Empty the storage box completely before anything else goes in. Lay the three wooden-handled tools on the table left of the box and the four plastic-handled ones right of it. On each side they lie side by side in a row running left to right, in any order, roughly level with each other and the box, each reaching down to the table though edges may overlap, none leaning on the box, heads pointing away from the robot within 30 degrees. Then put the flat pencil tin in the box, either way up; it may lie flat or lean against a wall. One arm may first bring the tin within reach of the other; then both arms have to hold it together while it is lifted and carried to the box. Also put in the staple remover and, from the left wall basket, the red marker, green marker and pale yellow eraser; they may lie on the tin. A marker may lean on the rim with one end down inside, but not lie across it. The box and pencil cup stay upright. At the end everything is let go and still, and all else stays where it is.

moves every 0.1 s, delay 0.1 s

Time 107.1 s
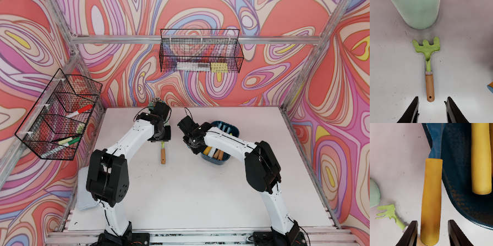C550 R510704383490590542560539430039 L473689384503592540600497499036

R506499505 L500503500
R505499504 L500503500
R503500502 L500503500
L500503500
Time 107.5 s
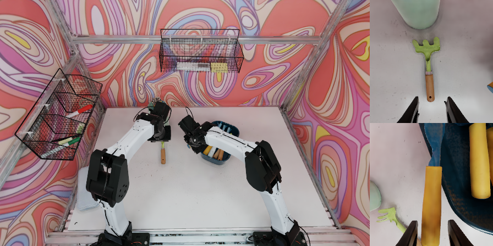C550 R511704384492590544559540430039 L473689384503592540600497499036

L500503500
L500503500
L500503500
L500503500
L500503500
L500503500
L500502500
hold
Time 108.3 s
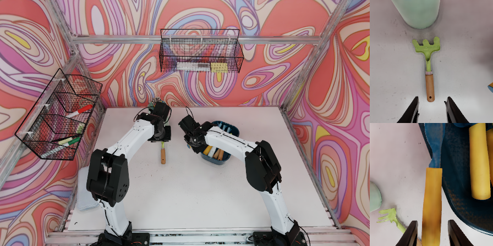C550 R511704384492590544559540430039 L473690384503592540600498499036

hold
hold
R500500500499500500461
R499499501499500500461
R499499500499500500477
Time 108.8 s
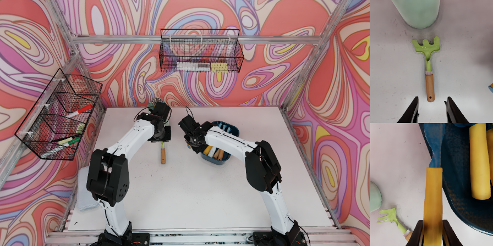C550 R511704384492590544559540430024 L473690384503592540600498499036

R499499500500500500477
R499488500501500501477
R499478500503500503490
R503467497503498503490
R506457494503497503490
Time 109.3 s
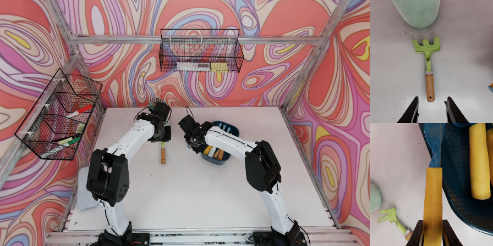C550 R511704384492590544559540430024 L473690384503592540600498499036

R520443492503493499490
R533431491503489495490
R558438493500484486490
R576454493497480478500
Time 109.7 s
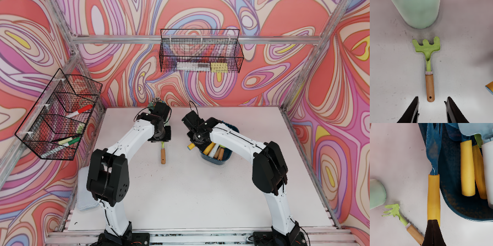C550 R515696383492590543562539432000 L473690384503592540600498499036

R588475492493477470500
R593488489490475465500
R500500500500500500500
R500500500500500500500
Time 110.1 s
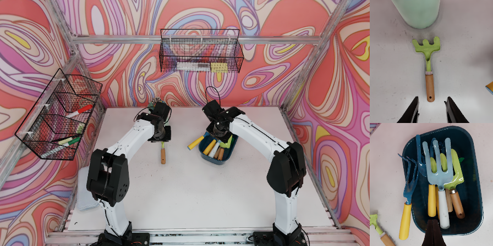C550 R542686384507592539578520441000 L473690384503592540600498499036

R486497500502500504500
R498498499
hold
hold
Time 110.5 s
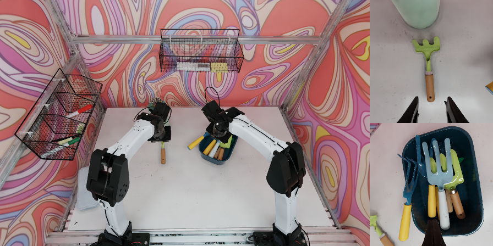C550 R539686384506591540578521441000 L473690384502592540600498499036

hold
R496503506501508501534
R492508512502516502534
R484515521503521502522
R480521524503523501500
R477523524503519501500
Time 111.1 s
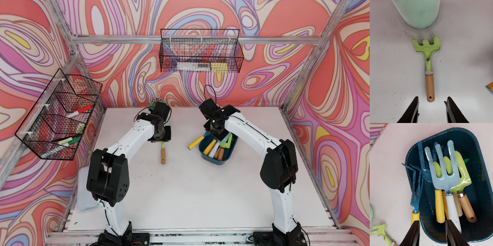C550 R537688390509590542569525432033 L473690384502592540600498499036

R476522522504516501500
R487519515502512500500
R497518510501509498500
R504518505499506496500
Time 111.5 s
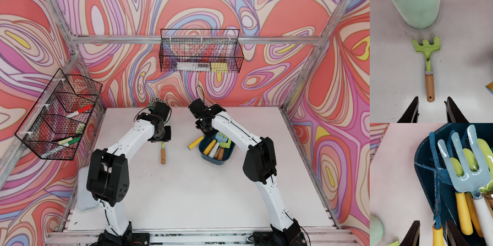C550 R529695398511589543559529425033 L473690384502592540600498499036

R506518505498505496500
R506517505498504496500
R505515504498504497500
R506511501499503497500
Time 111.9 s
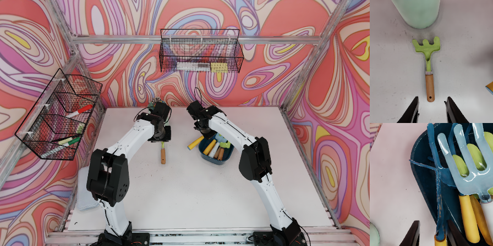C550 R529700400514590541557527422033 L473690384502592540600498499036

R506506501500503497500
R505503500500502498500
R505503499500502498500
R505503499500502498500
R505504499500502498500
R504503499500502498500
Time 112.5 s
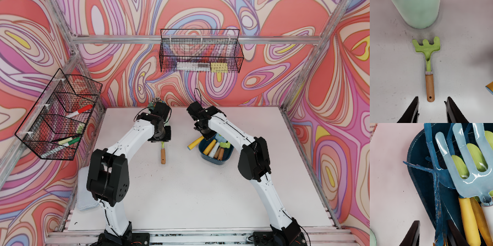C550 R529702400515590541556526422033 L473690384502592540600498499036

R503501500
hold
hold
hold
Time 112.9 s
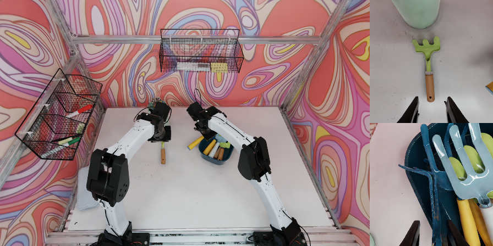C550 R530702400517590541556525421033 L473690384502592540600498499036

hold
R501501498499500499466
R501502497499500500466
R501501498500500500487
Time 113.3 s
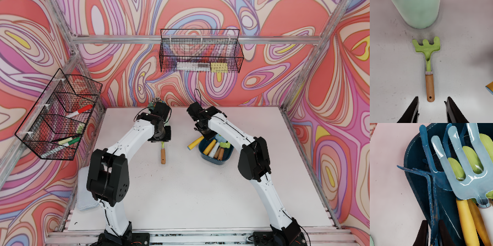C550 R531702400518590540555525420010 L473690384502592540600498499036

R498501500500499501495
R499501498500499500495
R499500498499499500495
R496489500502497503495
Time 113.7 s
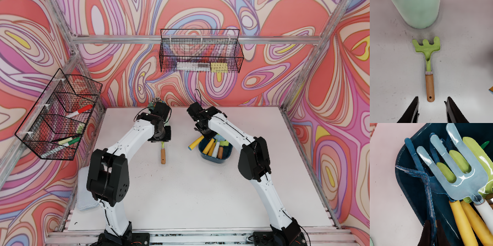C550 R531702400518590541555525420006 L473690384502592540600498499036

R492477503505496506495
R483460506508487513495
R474442510511478519495
R491433502512466527495
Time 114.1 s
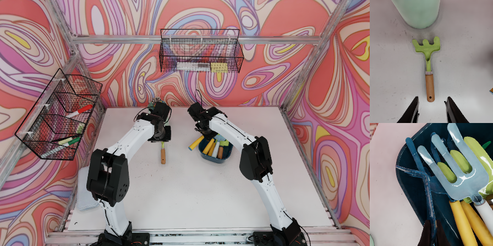C550 R531702400515590541557526423006 L473690384502592540600498499036

R509427496512457532495
R534439489512452535495
R543450492514449537495
R546469492515447536495
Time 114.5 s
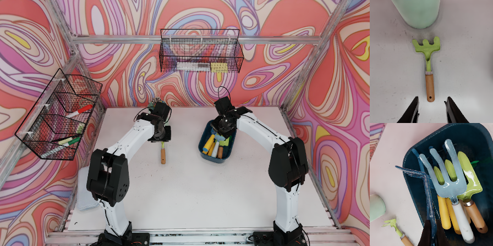C550 R545691395479589541568543441006 L473690384502592540600498499036

R545480490516445534495
R545485496520449532495
R549490500523454530495
R546507508521464524495
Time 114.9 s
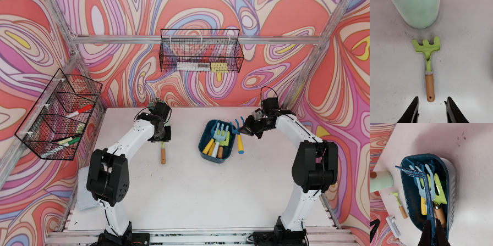C550 R572691395443576532569565470006 L473690384502592540600498499036

R543516513521473520495
R522523509515480517495
R504526505510485515495
R489524501506489513495
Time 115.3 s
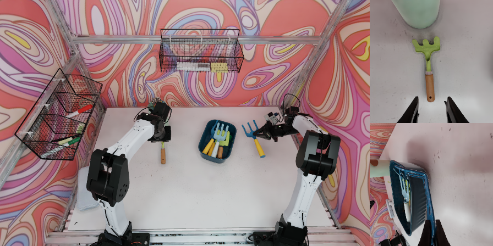C550 R591705398428564527564576489006 L473690384502592540600498499036

R485521500503493512495
R487513502502495511495
R487511502501497511495
R488507503501497510495
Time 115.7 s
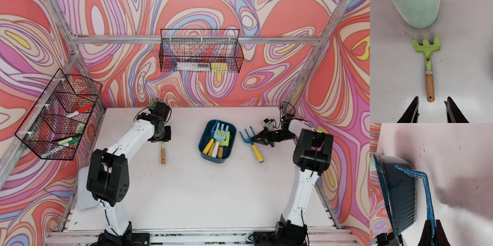C550 R590716397424562521561579490006 L473690384502592540600498499036

R489501505503498509495
R491496506503498508495
R492495505503498507495
R492495505503498506495
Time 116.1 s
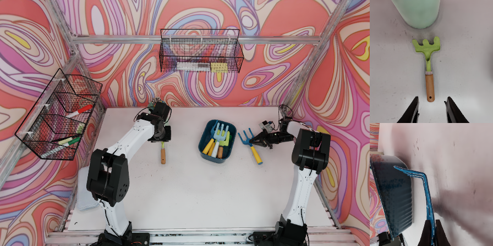C550 R590719397422559520559580490006 L473690384502592540600498499036

R492495503502498506495
R492494503502498506495
R492494503502498506495
R493494502502499505495
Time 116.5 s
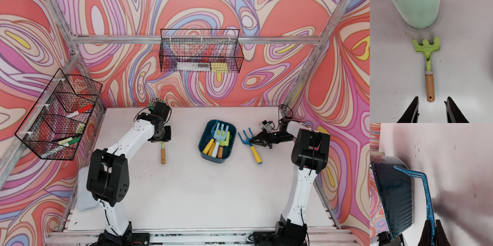C550 R589719398421558520558581491006 L473690384502592540600498499036

R493494501501499504495
R494494501501499503495
R495494500501499503495
R497496501
